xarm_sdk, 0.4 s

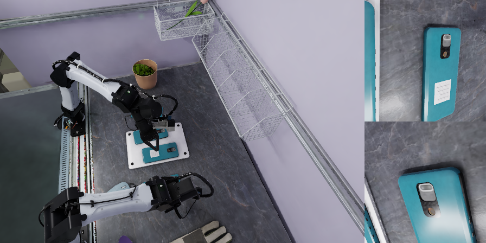R 383 -185 79, 18 50 -85, -26 -81 -53, 0. L 357 -33 126, 21 -57 -79, 3 -80 59, 0. Camera 352 -465 929, 15 55 -82, 97 -26 0
right.set_servo_cartesian([383.1, -184.6, 78.9, -148.1, -1.0, -18.2])
right.set_gripper_position(0)
left.set_servo_cartesian([357.1, -33.2, 126.0, 143.1, -8.7, 8.9])
left.set_gripper_position(0)

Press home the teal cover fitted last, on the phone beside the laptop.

right.set_servo_cartesian([371.2, -176.1, 44.9, -146.1, 2.9, -17.8])
left.set_servo_cartesian([318.9, -127.0, 62.0, 143.4, 5.0, 15.5])
